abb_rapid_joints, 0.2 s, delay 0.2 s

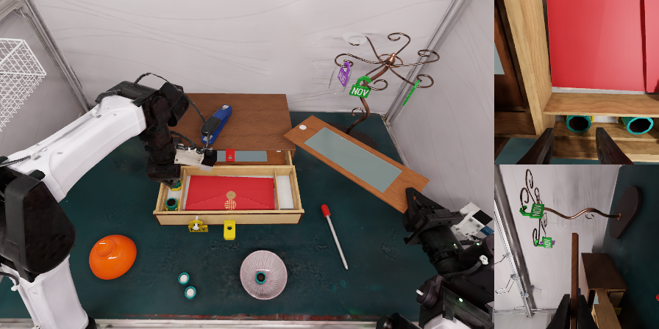R joints -37 33 15 13 -43 84, 266 -365 218, 99 8 -8, -7 -6 -100, 6. L joints -21 112 103 -78 0 67, 357 165 144, 4 -2 -100, -100 -2 -4, 40. Camera -20 -4 688, 61 -3 -79, 0 -100 3
T_ROB_R: MoveAbsJ [-37.2,33.3,14.7,13.3,-43.0,83.9], vmax, fine, tool0;
T_ROB_R: g_MoveTo 5.9;
T_ROB_L: MoveAbsJ [-21.2,112.0,103.0,-77.5,0.0,67.4], vmax, fine, tool0;
T_ROB_L: g_MoveTo 39.6;

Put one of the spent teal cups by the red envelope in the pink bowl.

T_ROB_R: g_MoveTo 0.0;
T_ROB_L: MoveAbsJ [-21.5,114.4,103.2,-78.0,0.1,66.6], vmax, fine, tool0;
T_ROB_L: g_MoveTo 39.7;
